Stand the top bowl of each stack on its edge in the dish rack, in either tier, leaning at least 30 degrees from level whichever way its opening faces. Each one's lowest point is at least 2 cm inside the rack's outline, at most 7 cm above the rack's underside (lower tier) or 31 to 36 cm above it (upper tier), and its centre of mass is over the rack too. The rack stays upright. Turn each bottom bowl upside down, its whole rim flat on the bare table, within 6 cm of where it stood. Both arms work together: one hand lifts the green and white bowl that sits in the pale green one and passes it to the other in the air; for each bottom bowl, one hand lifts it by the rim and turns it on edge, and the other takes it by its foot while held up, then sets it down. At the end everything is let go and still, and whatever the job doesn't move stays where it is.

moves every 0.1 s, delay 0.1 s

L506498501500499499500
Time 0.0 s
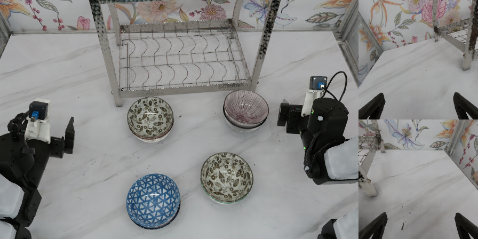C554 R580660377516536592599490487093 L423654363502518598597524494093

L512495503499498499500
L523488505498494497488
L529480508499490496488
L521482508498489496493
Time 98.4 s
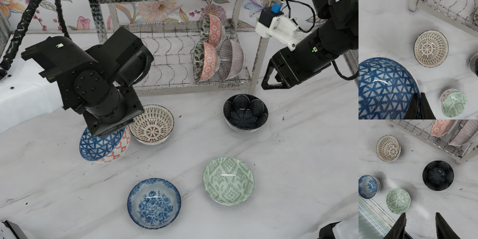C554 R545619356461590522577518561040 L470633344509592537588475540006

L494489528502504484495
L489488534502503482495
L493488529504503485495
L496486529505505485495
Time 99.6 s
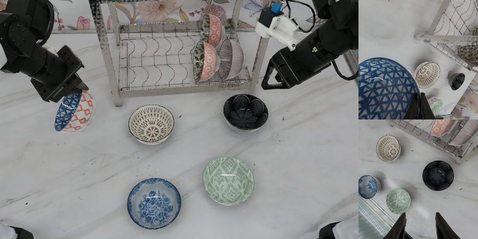C554 R545619356461590522577518561040 L447633366534587535571452552006

L496479544511505482495
L492478550511504479495
L492480543511503483495
L496479544511503483495
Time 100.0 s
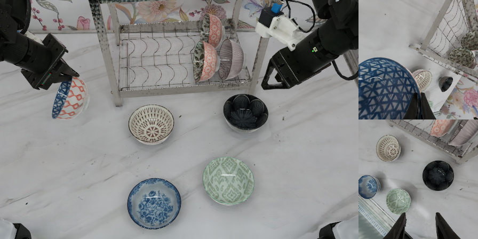C554 R545619356461590522577518561040 L441632375543582537562443554006

L499478546511504481495
L497476554512503478495
L497479558512502477495
L502479558511502476495
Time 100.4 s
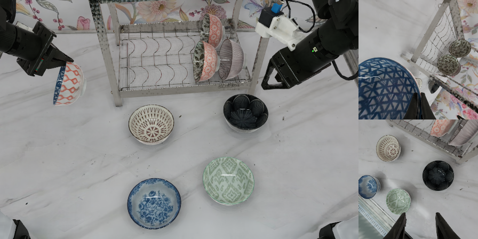C554 R545619356461590522577518561040 L436631386551576540553435555006

L508476555511502476495
L515472555511502474495
L519471554510501472495
L520471548510501474495
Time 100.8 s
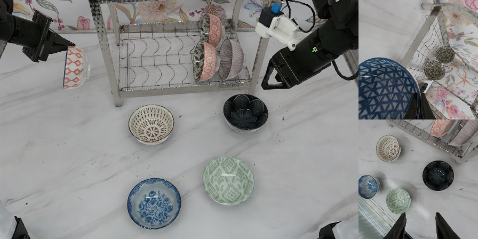C554 R545619356461590522577518561040 L436632400562566543539427555006

L527471545509502473495
L534470543508503472495
L532468538508504475495
L541470533507506474495
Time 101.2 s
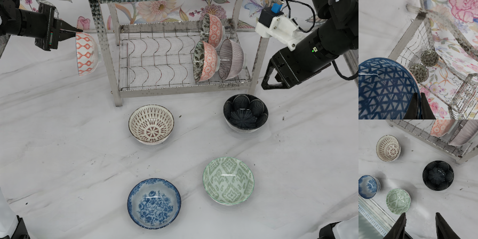C554 R545619356461590522577518561040 L440631412570553548521421558006

L548470528506507472495
L542471522507507475495
L543480514505508475495
L542492506503509475495
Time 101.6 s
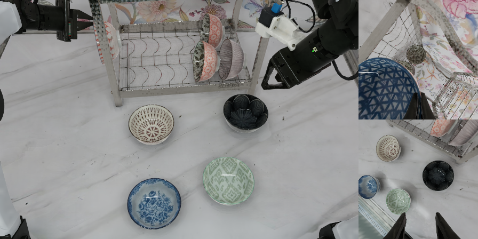C554 R545619356461590522577518561040 L450628419578540548505419559006

L537497503502509478495
L533499499503510481495
L527496497505510483495
L522495495507510485495
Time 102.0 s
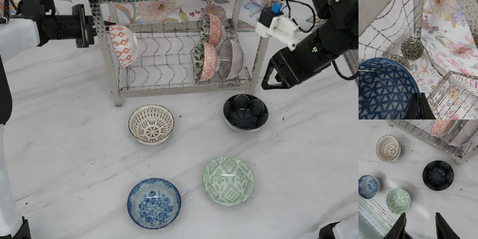C554 R545619356461590522577518561040 L459634420584530546492424564006

L520495495507510487495
L518494495507510489495
L517492495508510491495
L515492494508510492495
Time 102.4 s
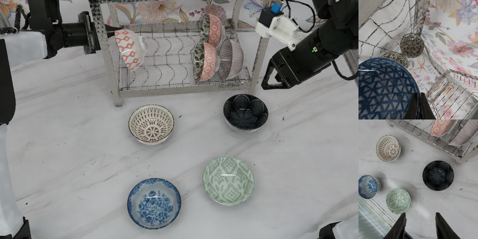C554 R545619356461590522577518561040 L462636419586524545486425565006

L514494493507509493495
L513497492506509493495
L513499492506509493495
L513497492507509494495
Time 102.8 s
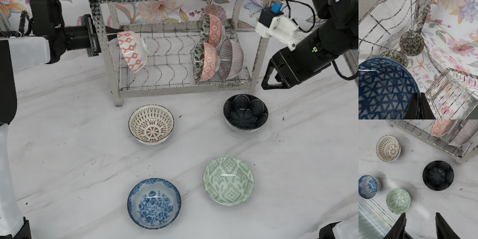C554 R545619356461590522577518561040 L464637418587521544484426566006

L512494493507509495495
L511492494508509495495
L510491495508509496495
L509491495507509496495
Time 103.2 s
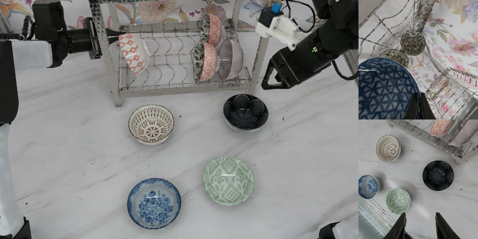C554 R545619356461590522577518561040 L465638418588519544483427566006

L509493495507509496495
L509493495507508496495
L508492496507507497495
L506490497506506498495
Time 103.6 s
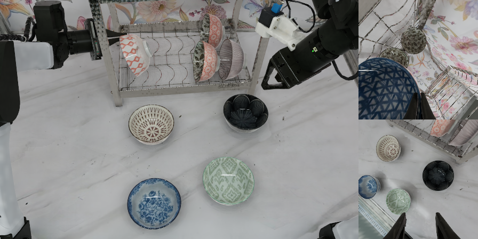C554 R545619356461590522577518561040 L466639417589517541484426566006

L503489498506504498495
L501491500504502499495
L499494502503500500495
L499497503
